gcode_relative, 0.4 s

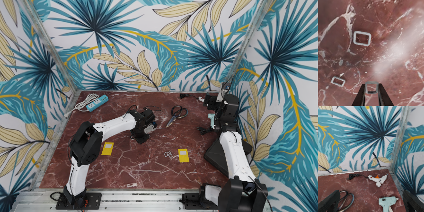R 419 -369 315, 96 -14 -24, -15 -99 0, 92. L 304 27 42, 3 -3 -100, -78 -63 -1, 18. Camera -116 -59 882, 63 -2 -77, 0 -100 2

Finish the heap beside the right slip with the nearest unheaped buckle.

T2 G91 G1 X-41.8 Y-82.4 Z7.9 A-3.5 B-2.7 C-6.0 S0.0
